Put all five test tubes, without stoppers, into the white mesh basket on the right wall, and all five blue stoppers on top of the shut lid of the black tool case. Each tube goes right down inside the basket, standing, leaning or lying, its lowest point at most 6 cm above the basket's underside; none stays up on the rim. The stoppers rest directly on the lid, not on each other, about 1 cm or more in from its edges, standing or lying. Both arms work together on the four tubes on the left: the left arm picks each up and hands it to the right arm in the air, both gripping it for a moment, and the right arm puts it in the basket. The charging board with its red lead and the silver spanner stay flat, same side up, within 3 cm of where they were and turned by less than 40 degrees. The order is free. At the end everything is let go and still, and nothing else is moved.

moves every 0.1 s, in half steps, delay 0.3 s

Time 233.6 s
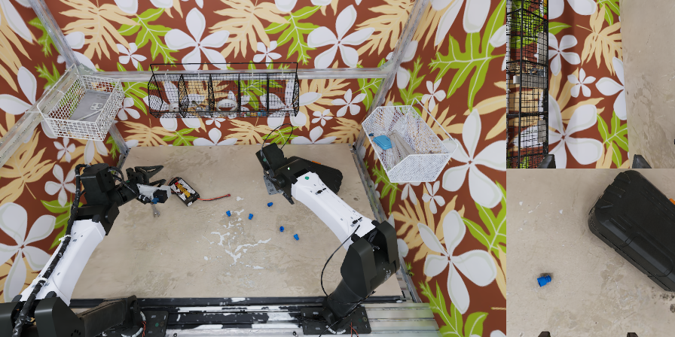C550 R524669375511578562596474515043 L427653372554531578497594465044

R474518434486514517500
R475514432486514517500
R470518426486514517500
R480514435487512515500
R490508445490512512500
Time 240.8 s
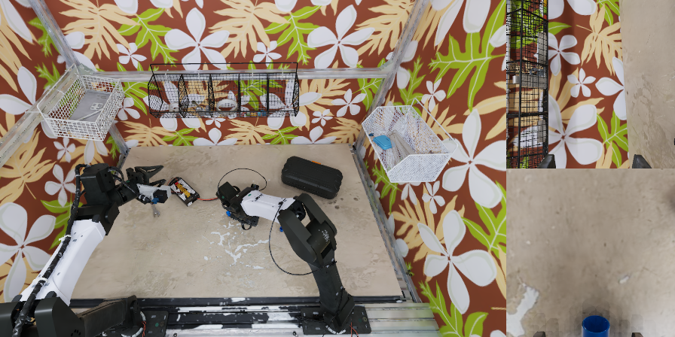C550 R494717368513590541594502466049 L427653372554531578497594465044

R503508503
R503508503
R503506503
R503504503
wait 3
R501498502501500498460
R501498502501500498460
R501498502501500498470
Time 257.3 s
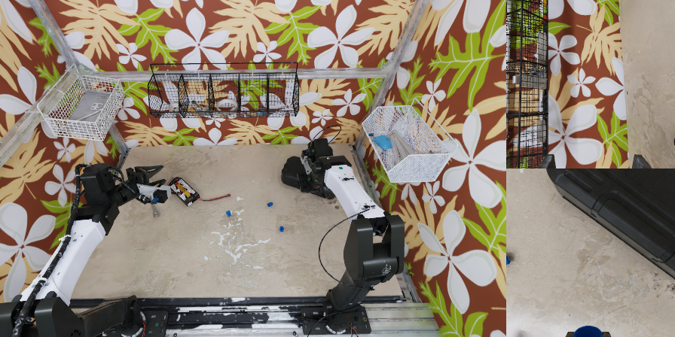C550 R549684381493590542599500516014 L427653372554531578497594465044

R552490568501520498490
R544494549499516498490
R546500541498518499490
R552502543498518499490
R562502557498520499490
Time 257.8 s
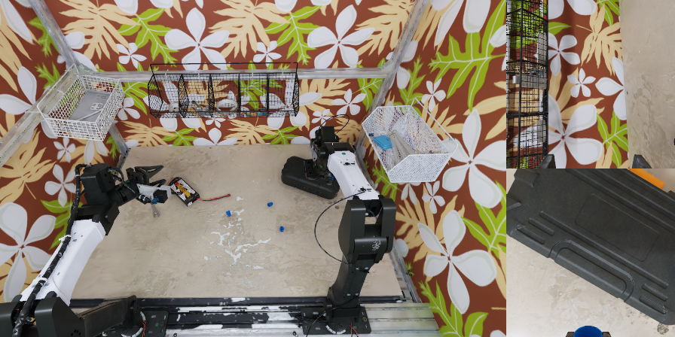C550 R557683394498590543600499506014 L427653372554531578497594465044

R552504541498516499490
R548516536496516499490
R544526532496514499490
R543524536498514499490
R534536525498510499490
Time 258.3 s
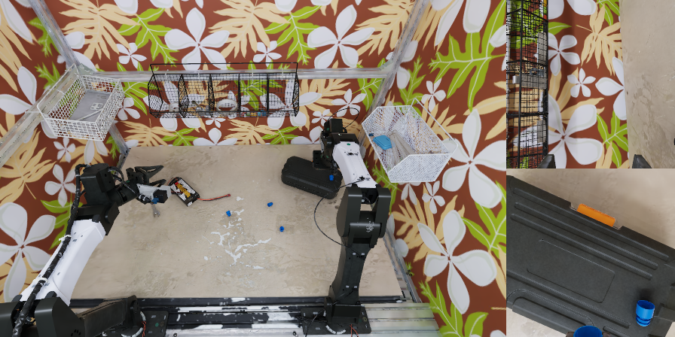C550 R566685404503590543600499495014 L427653372554531578497594465044

R524538516500508500490
R514528515
R507532512502502501490
R503534509
R502534507
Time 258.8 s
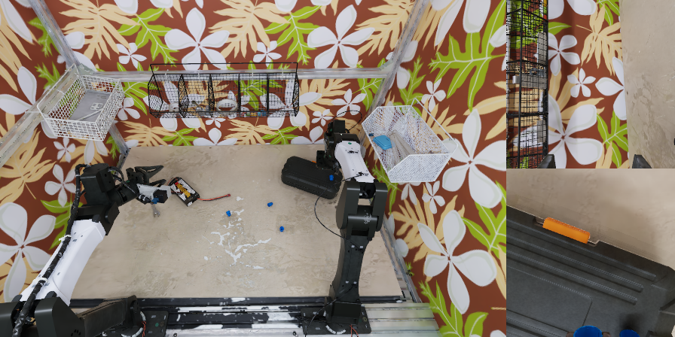C550 R571692409504591541600500490014 L427653372554531578497594465044

R503526505
R502520507502500501490
R500520506
R498522506
R498522506502498501490
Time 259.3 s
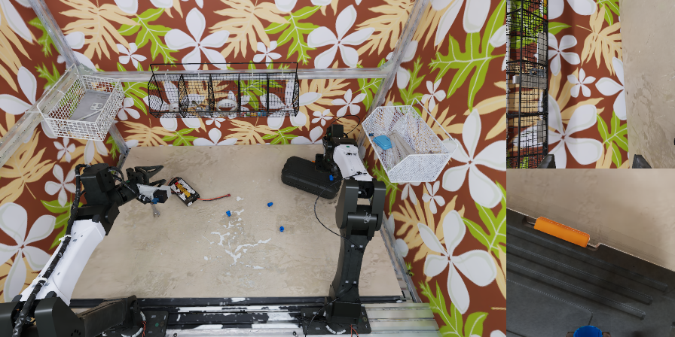C550 R571697409504591541600500490014 L427653372554531578497594465044

R498520506
R498516506
R501510504
R501504504
R501506502
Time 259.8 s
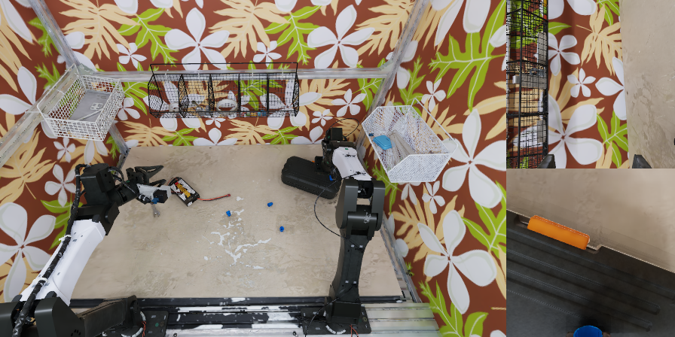C550 R571700410504591542600500490014 L427653372554531578497594465044

R499506502
R501506502
R501506502
R502506501
R502506501
R501506502
R502506501
R500506500
R500506500
R500506500499500502517
R502504501499500502517
R501504502499500502514
R499504502
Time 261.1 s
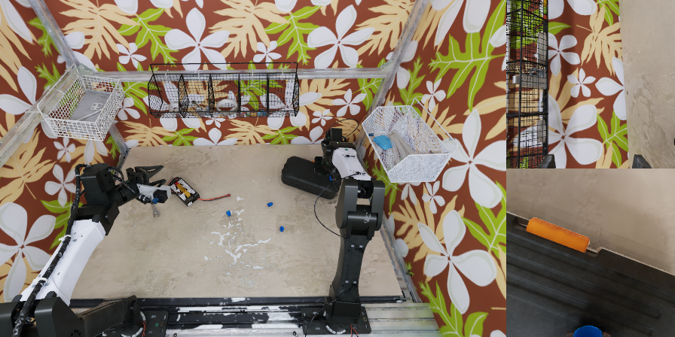C550 R571700410504590543600500490015 L427653372554531578497594465044

R499504502
R498504501
R498466501
R498428501
R468404501500494500520
R438404498498490499520
R415452482491488501510
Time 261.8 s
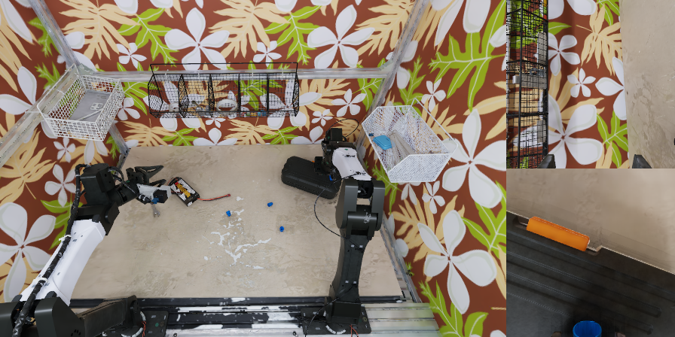C550 R571699410504590543600500490029 L427653372554531578497594465044

R398492477489486501500
R401520474487488500500
R436520478490494499500
R441514482494496498500
R439512481496494499500
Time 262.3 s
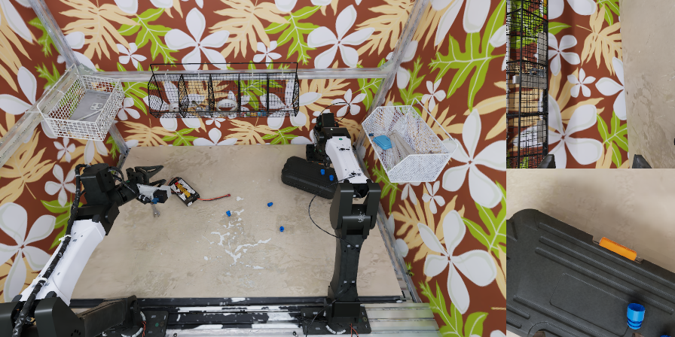C550 R558685412500589545600501499049 L427653372554531578497594465044

R424514481499492498500
R435502488501494498500
R434494490504494499500
R435490488506494500500
R426494483506492500500
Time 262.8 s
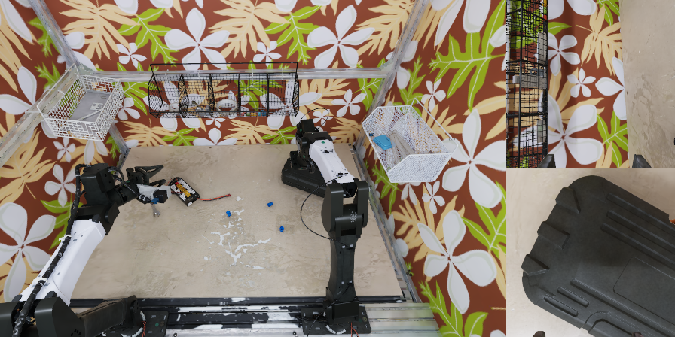C550 R543691408497592540600500506049 L427653372554531578497594465044

R438490485506494500500
R436482484508494500500
R436478483509494499500
R428480476509492499500
R439476479510494501500
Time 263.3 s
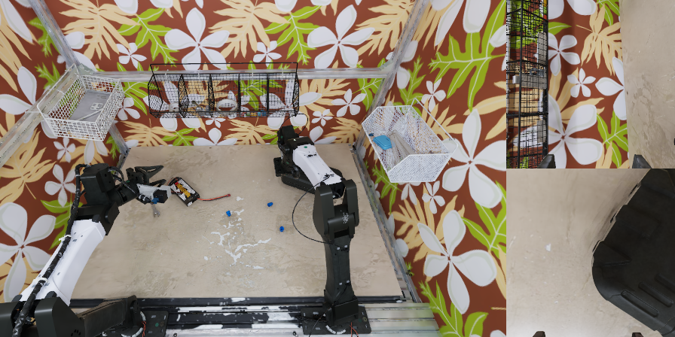C550 R529695404495592538599500513049 L427653372554531578497594465044

R441474475510494501500
R441470475510494501500
R432468471512494502500
R441468475511494504500
R442472472511494504500
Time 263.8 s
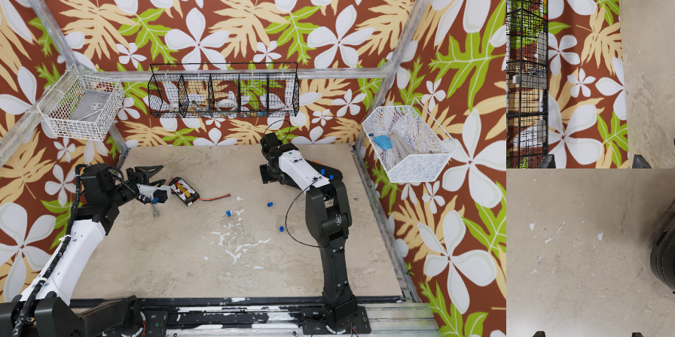C550 R516698399493593536598499520049 L427653372554531578497594465044

R442472470511494504500
R434472463512492502500
R442468470511494504500
R443468468511494504500
R447470467511494504500
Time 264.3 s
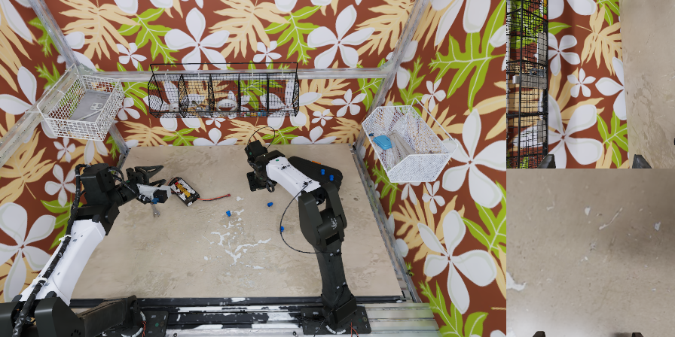C550 R503700392491593536596499527049 L427653372554531578497594465044

R441474459510494503500
R448472465510494503500
R449472461511494504500
R450474458511494504500
R444476449511492505500
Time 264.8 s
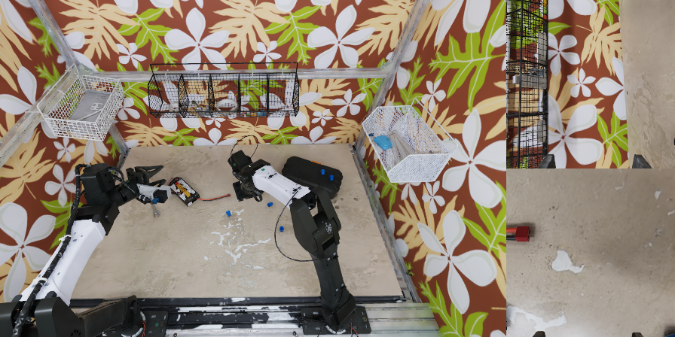C550 R491702383488592536594499535049 L427653372554531578497594465044

R450470464511494505500
R456490472510494507500
R462506482508496507500
R465518483509496505500
R468520494507498504500
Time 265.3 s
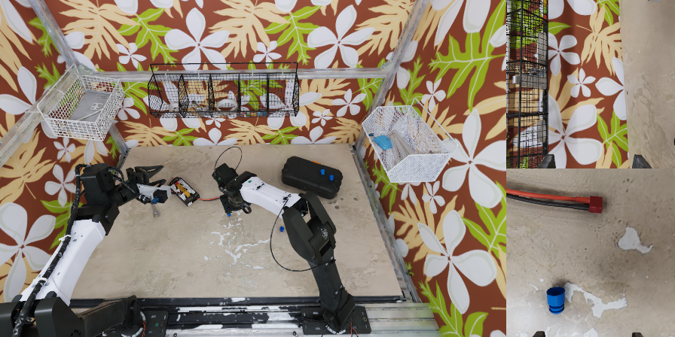C550 R480705373485592536591498542049 L427653372554531578497594465044

R478528504507498504500
R488534511
R495534509
R495530509
R496524511
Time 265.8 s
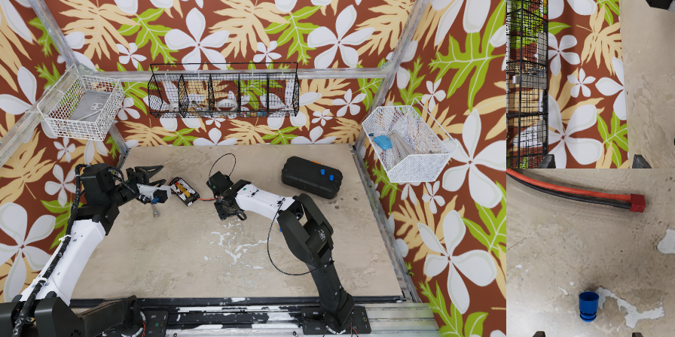C550 R475709370481591537589500545049 L427653372554531578497594465044

R497524510
R500526508500500500500
R501526509
R500526508
R498522506
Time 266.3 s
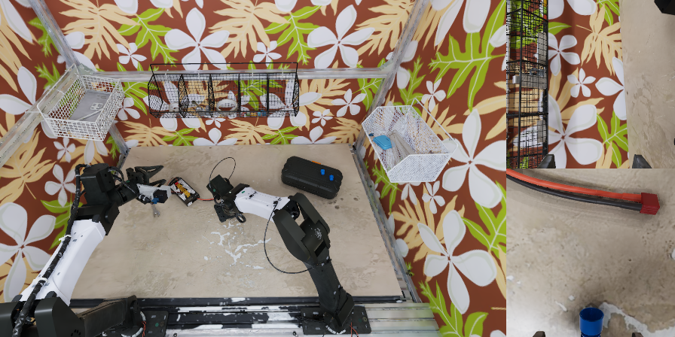C550 R474714371481590538589500545049 L427653372554531578497594465044

R499518504
R501512502
R502510501
R502510501
R502510501
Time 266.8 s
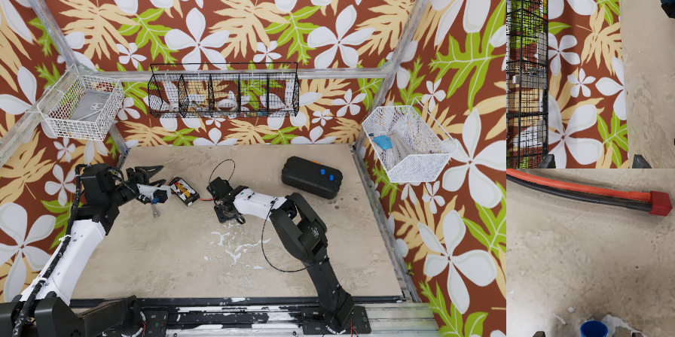C550 R473717371481590538589500545049 L427653372554531578497594465044

R502508501
R502508501
R502508501
R502508501
R502508501
R502508501
R502506501
R502504501
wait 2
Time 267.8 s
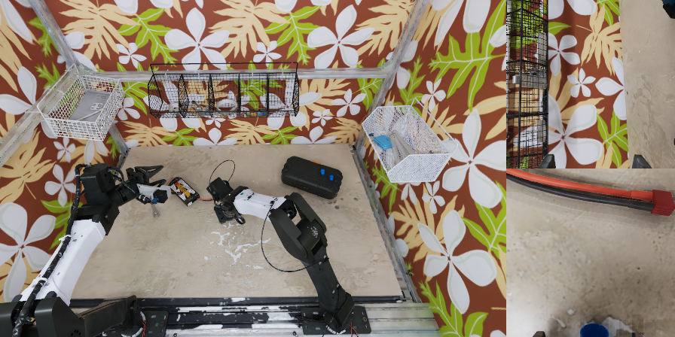C550 R473718371481590538589500545049 L427653372554531578497594465044

hold
R500500500500500500460
R500500500500500500460
R500500500500500500470
R500500500500500500486
R500500500500500500486
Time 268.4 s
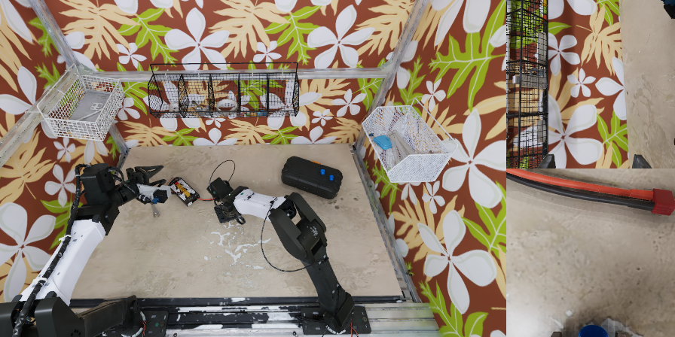C550 R473718371481591538589500545022 L427653372554531578497594465044

R500500500500500500486
R502462499
R502424499
R509380505
R512338514
R514360510
R536388517503506503490
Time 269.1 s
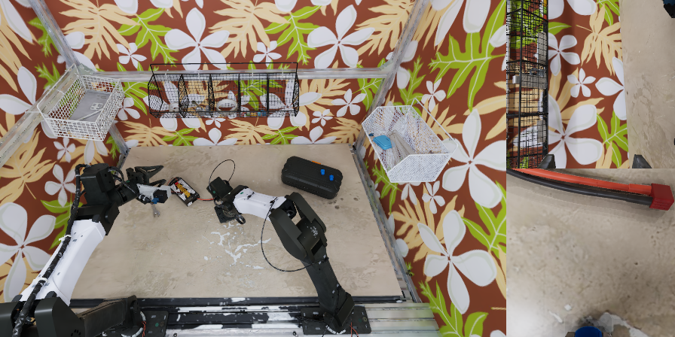C550 R474716371482591536589499545014 L427653372554531578497594465044

R558426524498508499490
R570442538496510499490
R553444533500508500490
R549450532501506502490
R551460532501506502490
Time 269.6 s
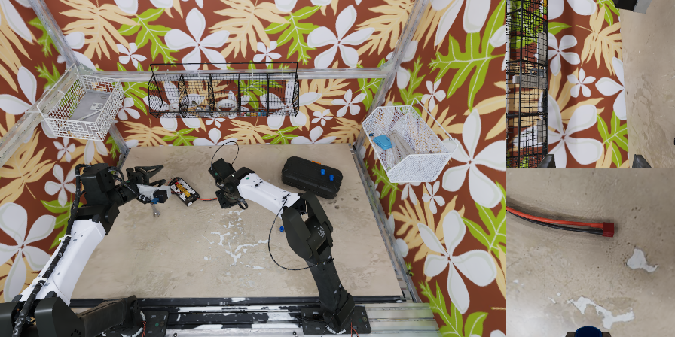C550 R478700377482591537591500542014 L427653372554531578497594465044

R559460539501508502490
R548458536503506503490
R553458537505508504490
R556462536503508503490
R564462538504508501490
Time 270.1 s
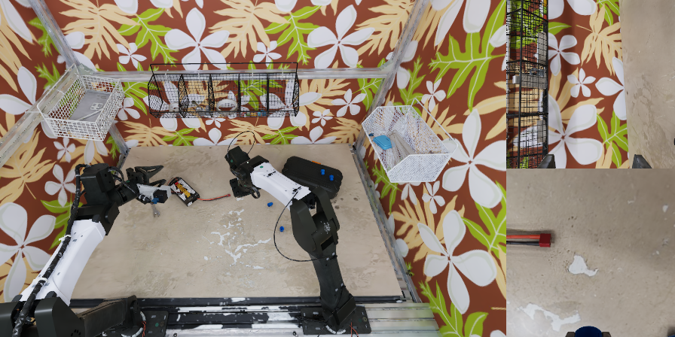C550 R491697386486592537594500535014 L427653372554531578497594465044

R546462529503506503490
R553464531504506501490
R558468528502506501490
R567468533501508502490
R551470524501506502490
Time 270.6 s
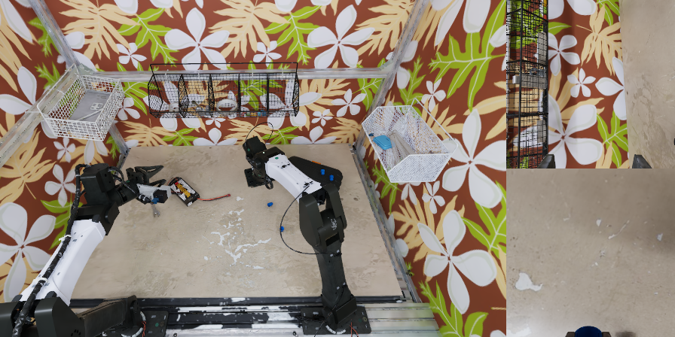C550 R504695394489591539596500528014 L427653372554531578497594465044

R558474524501506502490
R560478523502506501490
R568476525501508502490
R550474520
R557474520501506502490
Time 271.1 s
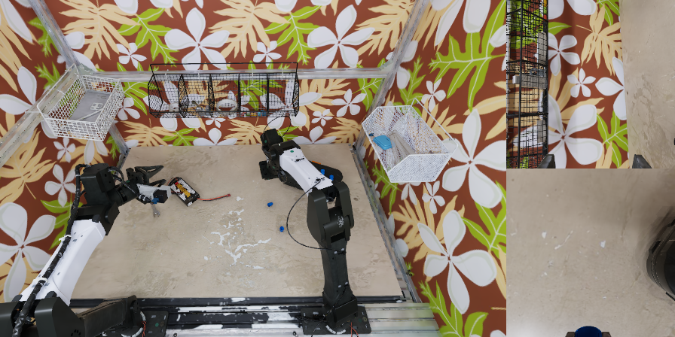C550 R517693400491591540598501521014 L427653372554531578497594465044

R559476518502506501490
R569478519500508500490
R552482514
R559482514499506502490
R564484509499506502490
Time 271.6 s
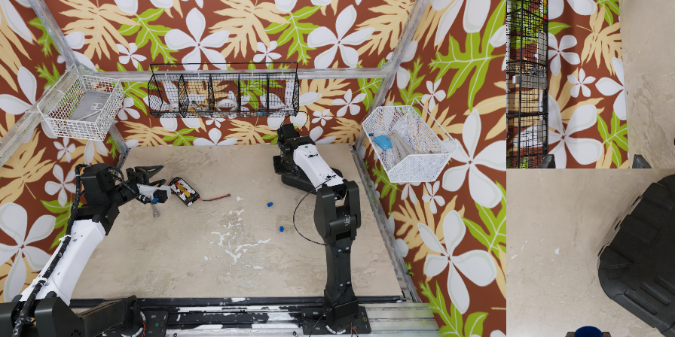C550 R530691405493591541599501514014 L427653372554531578497594465044

R574482512499508502490
R556482509
R558484507502506501490
R561490504502506501490
R560492504501506502490
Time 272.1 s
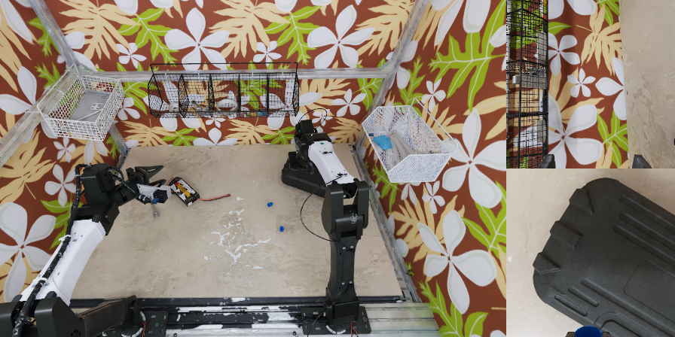C550 R545690408496591542600501507014 L427653372554531578497594465044

R551510503502506501490
R539524504
R518528503500502500490
R506522506
R497518510
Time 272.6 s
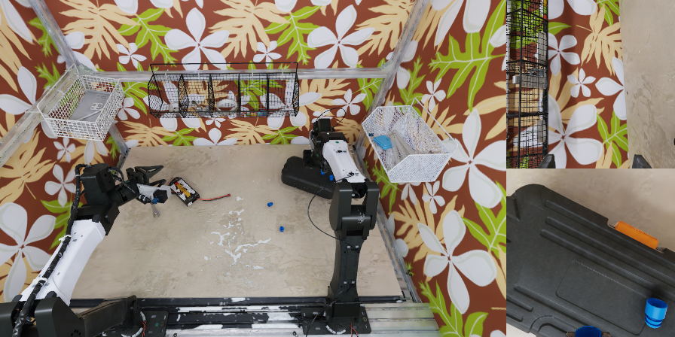C550 R559691409499591542600501500014 L427653372554531578497594465044

R496522505
R494512505
R494506506504500499490
R493506508
R494510506
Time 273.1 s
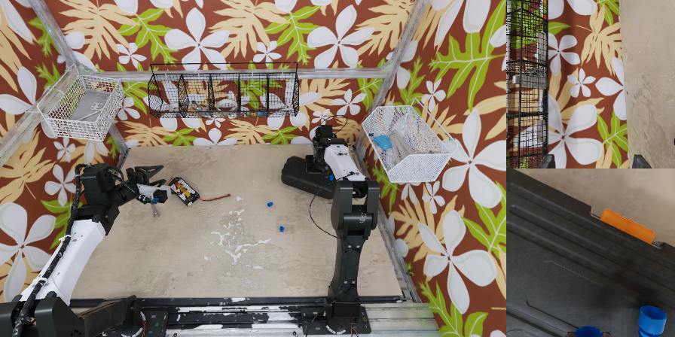C550 R561697409500591540600501499014 L427653372554531578497594465044

R496506505
R496508505
R497510503
R498510501
R497504503
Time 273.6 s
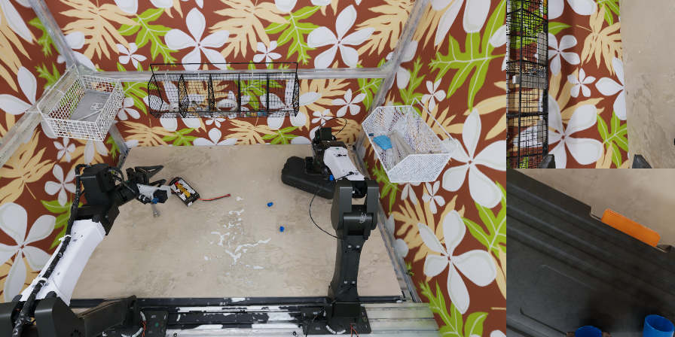C550 R561700409500591542600500499014 L427653372554531578497594465044

R497500503
hold
hold
hold
hold
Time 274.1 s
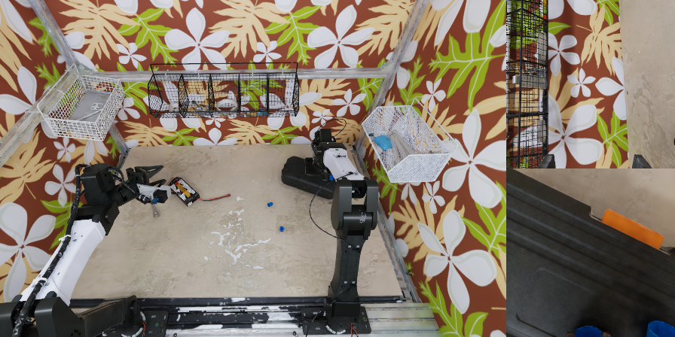C550 R561701410500591542600500499014 L427653372554531578497594465044

hold
hold
R496500501
R496500501
R496500501
R496500501
R496500501500500500517
R496500501500500500517
R498500499500500500514
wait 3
R500462500
R500424500
R473402492502492501525
R446396479502484501525
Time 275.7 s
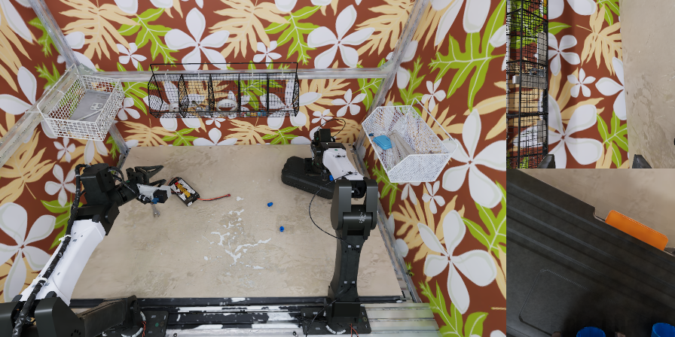C550 R561701410500591542600500500029 L427653372554531578497594465044

R424444456496476501513
R416466447496472501500
R420474448500468500500
R447472461504476501500
R448472465508476502500
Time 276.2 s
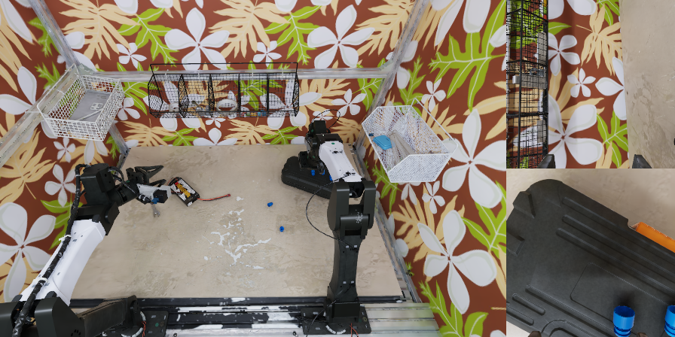C550 R553692409497591541600500507054 L427653372554531578497594465044

R443474468511474504500
R431476460513470504500
R441468474513476504500
R443468474515474505500
R444472470515474507500
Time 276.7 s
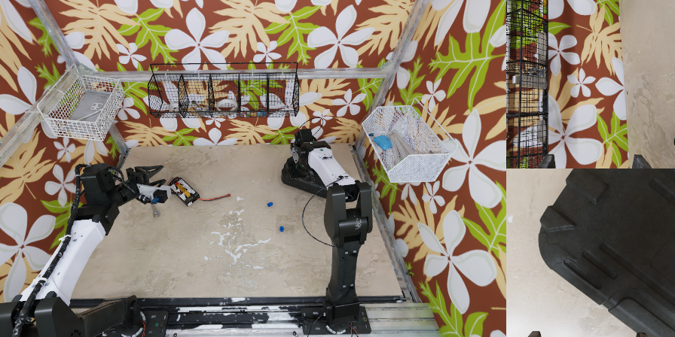C550 R541696399492593535598501522054 L427653372554531578497594465044

R437480453513470506500
R447472469513476506500
R449474470513474506500
R450480466515474507500
R444490449513470506500
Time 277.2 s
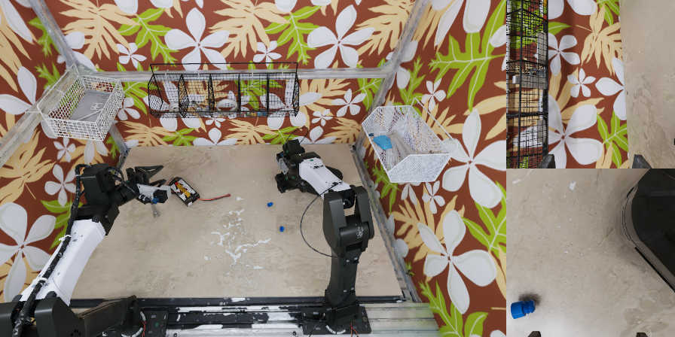C550 R529700390485593533593501537054 L427653372554531578497594465044

R453482463512476508500
R462494482512480508500
R470510495515486507500
R475518494513488506500
R478518504511490504500
